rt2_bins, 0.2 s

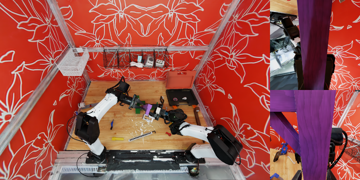R 228 -6 287, 27 92 27, 82 -37 44, 34. L 251 10 259, -29 -92 -26, 82 -38 43, 22. Camera -138 59 881, 65 1 -76, 0 -100 -1

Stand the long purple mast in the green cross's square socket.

0 128 128 129 128 127 128 179 128 128 128 128 128 128 255
